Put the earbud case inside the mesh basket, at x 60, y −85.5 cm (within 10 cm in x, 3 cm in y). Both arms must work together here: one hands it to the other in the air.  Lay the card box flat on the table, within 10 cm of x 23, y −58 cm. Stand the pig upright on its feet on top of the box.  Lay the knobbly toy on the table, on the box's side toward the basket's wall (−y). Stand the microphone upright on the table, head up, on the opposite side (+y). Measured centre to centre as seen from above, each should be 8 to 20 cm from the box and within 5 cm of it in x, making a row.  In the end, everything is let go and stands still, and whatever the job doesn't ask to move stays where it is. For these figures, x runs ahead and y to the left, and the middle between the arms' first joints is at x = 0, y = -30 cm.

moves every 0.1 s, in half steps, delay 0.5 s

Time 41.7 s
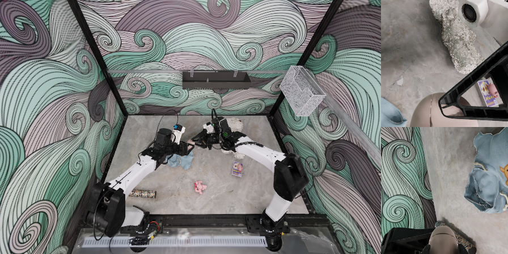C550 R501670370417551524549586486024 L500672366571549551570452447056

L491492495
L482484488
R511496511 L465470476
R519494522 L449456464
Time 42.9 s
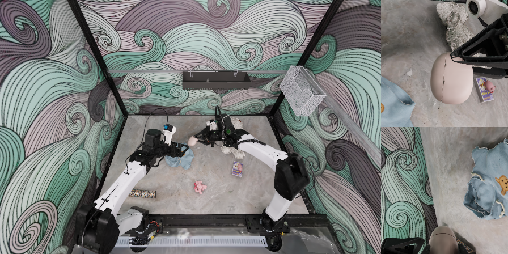C550 R507667375419551528549586486024 L489664359568549554573451453078

R578452512516518470500 L453544492472466502500
R580444512520518467500 L451546492472464502500
R584444513520520465500 L448546491470462502500
R578454510516518468500 L452544490472466502500
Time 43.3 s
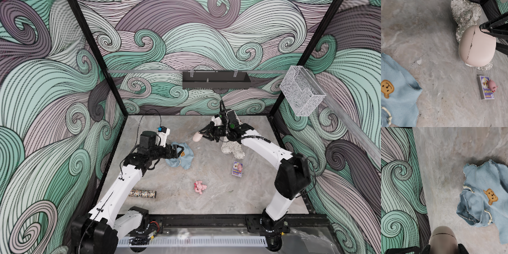C550 R513665380425557534556582486024 L484665356563554556577447465078

R584452511516520466500 L448544489472464502500
R588450511517522463500 L448546487470462502500
R580452508516520468500 L452542486472466504500
R584446509516522468500 L449542482472464504500
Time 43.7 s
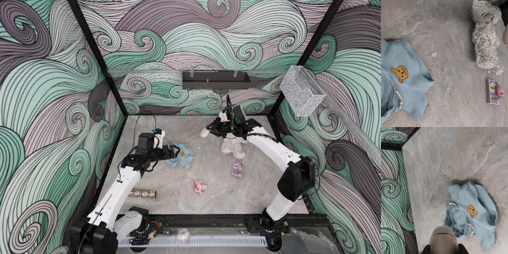C550 R524659384437563545565575486024 L478668355554561558581444483078

R590444510518522465500 L445542481470462502500
R582448509516520468500 L449538482474466501500
R588448509516522466500 L449538479472464502500
R592446508517524463500 L446538475472464502500
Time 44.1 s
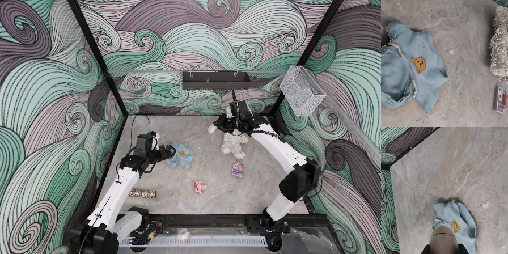C550 R534654387451568555574566485024 L472672354546567558582443501078

R583448505516520468500 L450534476474466503500
R588446509516522466500 L448534473474464503500
R592442508517524463500 L447536469472464504500
R584444507516522468500 L450532470474466503500
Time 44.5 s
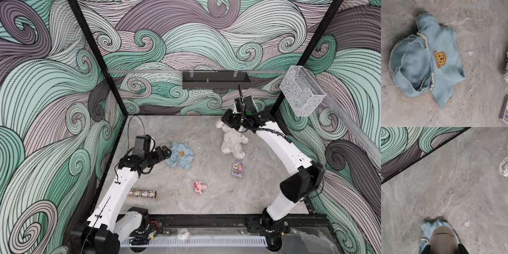C550 R544648391467568565580557482024 L466676352537574556581444520078

R586448509516524466500 L447534465472464504500
R592448510515526464500 L444536461470462502500
R584452509514524466500 L449532462474466503500
R586450513515524464500 L448534458472466504500
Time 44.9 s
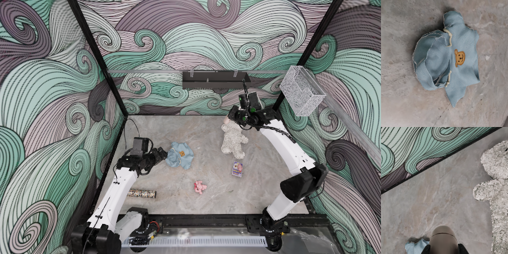C550 R554643394483567572585547477024 L461679350529580553577448537078

R591450514515526462500 L447536452470464502500
R580454514514524466500 L450534454472468502500
R583446519518526465500 L449538448470466502500
R586442523519526463500 L448540442466466502500
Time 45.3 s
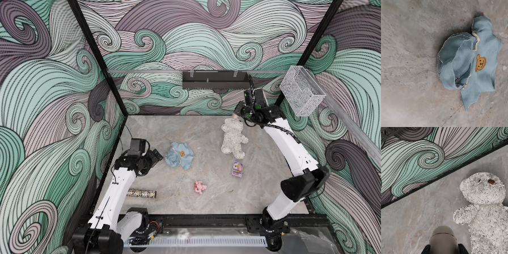C550 R565636397499561579589537472024 L454683346521585548569453554078

R576450522518524467500 L452538444468468504500
R582446525518526465500 L449542438466466502500
R584444527520528465500 L449544432464466503500
R574448525518524467500 L453544436466468502500
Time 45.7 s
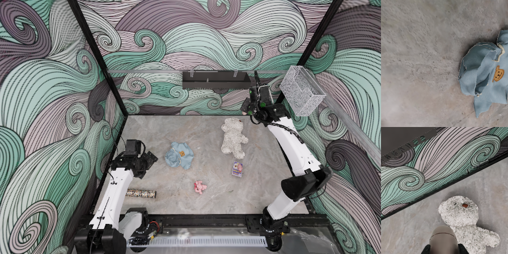C550 R576631399516555582590526465024 L447685342514589542560458568078

R578446524518526467500 L454546429464468503500
R582442523520528465500 L452548426462466501500
R573452521516526468500 L457544431464470501500
R576452522516526468500 L458544429462470499500
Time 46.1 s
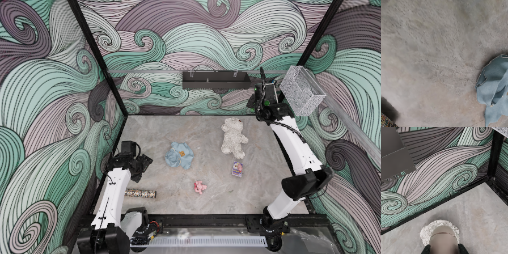C550 R586625402531545583589516458024 L441687337509593536549465580078

R571456521514526468500 L462544428462472499500
R569462521514526468500 L462542428462470499500
R552478515509520477500 L478536438467480498500
R544484512505516479500 L482532444471482498496
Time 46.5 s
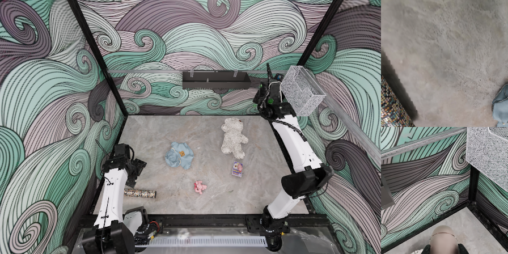C550 R597618405546532583586508450024 L433690331503596527535473590078

R538484511506516483500 L485530446471484498500
R538486511506516483500 L484532444471484498500
R534492512504514485500 L487530447471486498500
R530496510502512488500 L491528449473488497500
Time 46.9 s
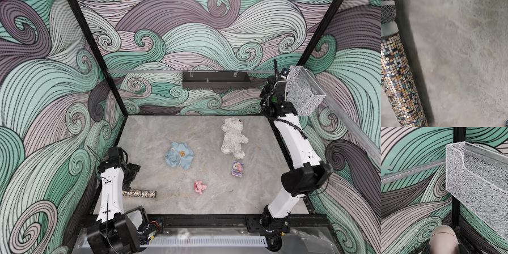C550 R607611408557518580581501442024 L427694326500598518522482596078

R527498508500512488500 L493526450473488497500
R525500509501510490500 L494526452475488497500
R525502509499510490500 L495526450475488495500
R523506509499510490500 L496526452475488495500
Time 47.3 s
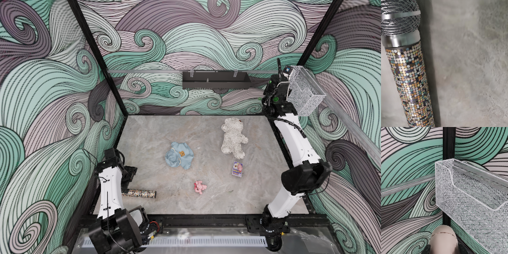C550 R612607410563510577578498437024 L424695323499599513515487598075

R519508510497508492500 L500524456477492495500
R513510508497508494500 L505522459477494495500
R511512507497506496500 L507520461479496497500
R509512505498506498500 L507520461479496497500
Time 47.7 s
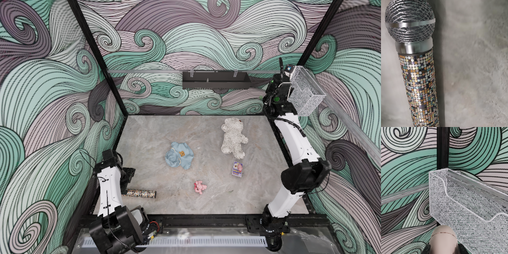C550 R615604411565505575576496435024 L421696321498599510511490599075

R508512503 L507520461479496497500
R508514503496504499500 L507518461479496497500
R506514503 L506514467483496496500
R504512503 L503508479488498498500
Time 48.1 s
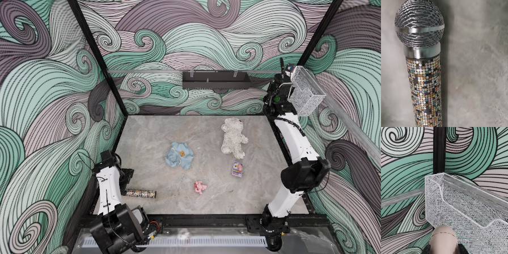C550 R616604411567502574574494433024 L420697320498600509509491599075

R503508504 L502504488494498499500
R500504502 L501502494
hold
hold
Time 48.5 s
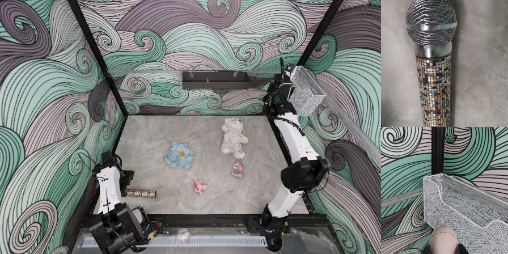C550 R617604411568502573573494432024 L421698318498600504508496600075

hold
hold
R526494515501504496500 L506518503
R551492532503510490500 L511536505
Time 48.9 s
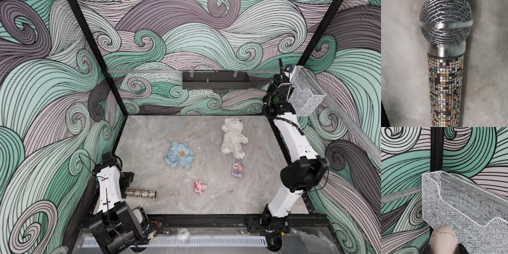C550 R617605412569503573573493432024 L421699316499600500507500600075

R571486547504512485500 L515552506502498500500
R551478538506508487500 L508538515
R547464532508506485500 L501526520508500503500
R548450530512506482500 L497520523508500503500
R558440539515506480500 L498524518506502503500
R544454530512504484500 L500520516
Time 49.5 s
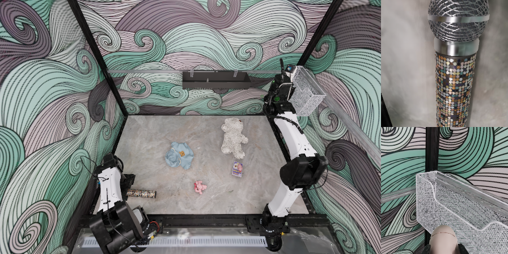C550 R623607415571502570570490429024 L422703314501600497506503600075

R549468532508504485500 L500522516
R549468536508504483500 L500526516506502501500
R541462533510502483500 L500526514
R545470532508504483500 L502530514
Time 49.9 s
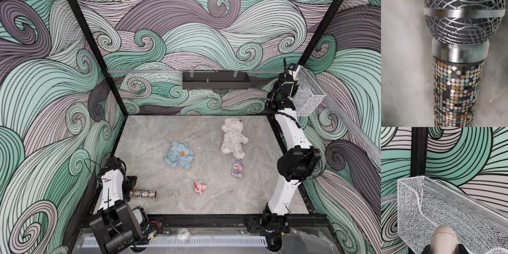C550 R633608421576497565563485424024 L423708314500600498504502600075

R546478530504504483500 L500530518506502501500
R533474522506502487500 L500524516504504501500
R516496514499500496500 L500512516506504501500
R499512506494498503500 L498504518506504503500
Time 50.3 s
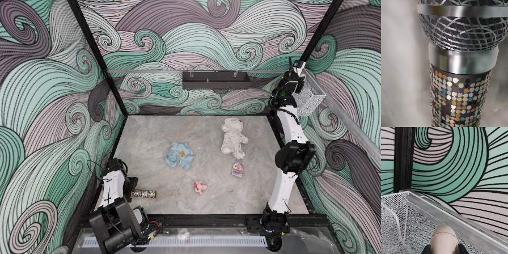C550 R643606427580490560557482420024 L424712314500600498504502600075

R494516503493498507500 L500502514506504501500
R492512503493498507500 L502500512
R492520503493498509500 L501500510504502501494
R492518501493498509500 L503500508502502500494
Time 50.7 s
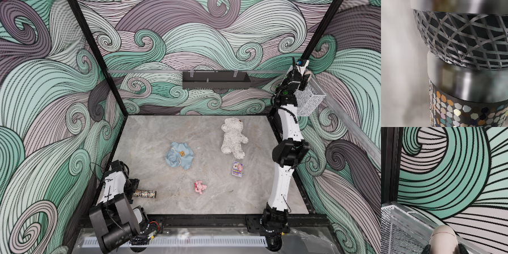C550 R652607432582484555552480417024 L424716314501600497504503600075

R492518501495498509500 L503500506502502500488
R492520501495500509500 L501500504502500500488
R490520501495500509500 L500500502500500500488
R490520501495498511500 L502500502500500500488
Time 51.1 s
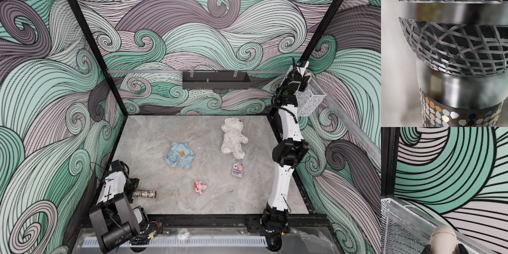C550 R654609432583487555551477417024 L423716315500600499504501600074

R490520501495498511500 L502500500500500500488
R490514501495498509500 L500500500500500500488
R492508501497498506500 L500500500500500500488
R494502499 L500500498500500498488
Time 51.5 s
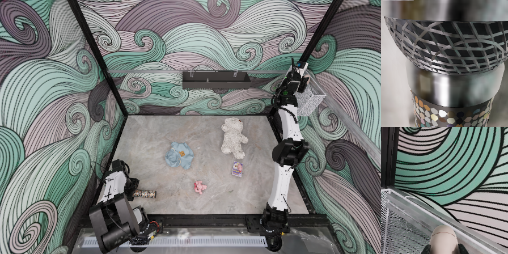C550 R654612433583491555551477418024 L423716315499600500505500600058

R494498499 L500500498500500498488
R494500499 L500500498500500498494
R494498499 L502500500500500500494
R494498501 L502500500500500500494
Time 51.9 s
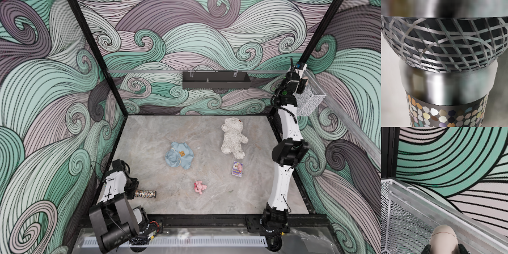C550 R653615433583495555552476418024 L424716316499600500506500600041

R494498501 L500500500500500500504
R494498501
R494502503
R496500503
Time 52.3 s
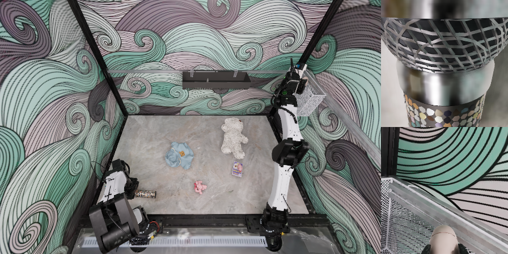C550 R653615433583495555553477418024 L424716316499600500506500600040

R496500503
hold
hold
hold
